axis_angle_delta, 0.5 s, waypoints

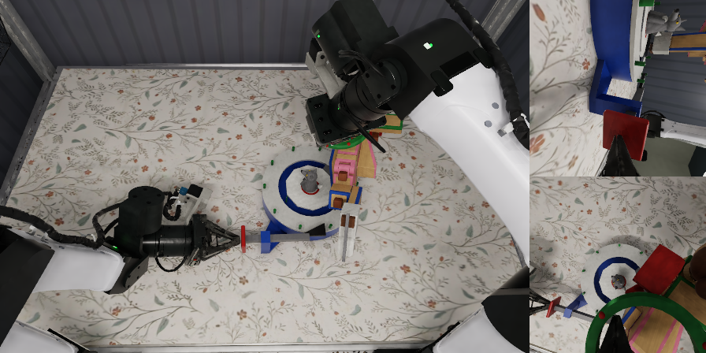R 345 -107 261, 40 14 -91, 34 -94 0, 0. L 225 49 61, 12 -94 -33, 5 -33 94, 0. Camera 3 4 709, 49 -2 -87, -1 -100 2

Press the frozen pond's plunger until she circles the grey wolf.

right position: 0.0 0.0 0.0; rotation: -0.87 0.42 0.27 0.1
left position: 0.3 6.2 -0.2; rotation: 0.14 -0.38 0.91 1.6
